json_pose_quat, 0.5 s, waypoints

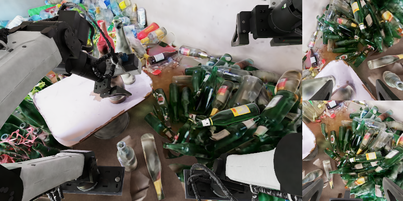R 276 -239 590, 49 1 -87, 3 -100 0, 94. L 235 85 473, 25 -66 -71, -95 -1 -32, 68. Camera -83 -1 832, 58 3 -81, 4 -100 -1
{"right": {"position": [0.276, -0.239, 0.590], "rotation": [0.003, -0.967, -0.015, -0.254], "gripper": 0.094}, "left": {"position": [0.235, 0.085, 0.473], "rotation": [0.137, 0.616, -0.690, 0.354], "gripper": 0.068}}

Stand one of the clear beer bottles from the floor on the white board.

{"left": {"position": [0.124, 0.115, 0.301], "rotation": [0.200, 0.592, -0.765, 0.156], "gripper": 0.069}}
